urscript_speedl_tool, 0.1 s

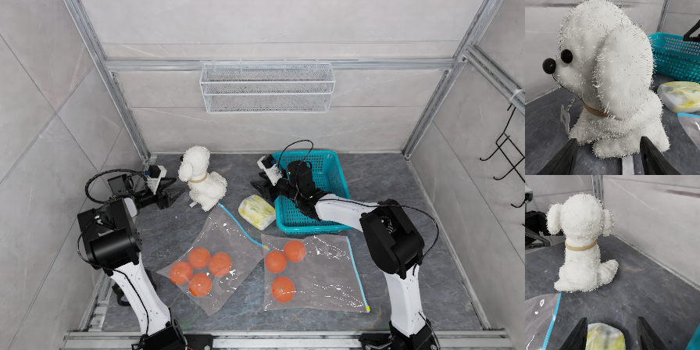R -17 729 590, -78 30 55, 58 1 82, 46. L -305 772 599, 75 22 63, 65 -3 -76, 60. Camera 889, 0 77 64, 100 0 0

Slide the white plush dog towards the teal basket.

speedl(in_tool([-0.004, -0.001, 0.000, 0.03, 0.00, -0.02]), a=5) # right
rq_move(128) # right
speedl(in_tool([0.040, -0.016, 0.112, 0.03, 0.01, 0.00]), a=5) # left
rq_move(91) # left
